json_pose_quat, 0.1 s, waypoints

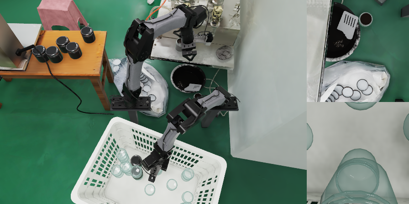R -287 88 124, -16 7 -98, 35 94 1, 60. L 217 -76 481, -1 -26 -97, -100 0 1, 91. Camera -492 109 1302, 46 0 -89, 0 -100 0
{"right": {"position": [-0.287, 0.088, 0.124], "rotation": [0.087, -0.177, -0.980, -0.020], "gripper": 0.060}, "left": {"position": [0.217, -0.076, 0.481], "rotation": [0.094, 0.700, -0.702, 0.090], "gripper": 0.091}}

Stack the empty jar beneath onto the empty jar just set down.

{"right": {"position": [-0.282, 0.081, 0.118], "rotation": [0.083, -0.171, -0.982, -0.016], "gripper": 0.054}, "left": {"position": [0.216, -0.077, 0.481], "rotation": [0.092, 0.703, -0.700, 0.086], "gripper": 0.092}}
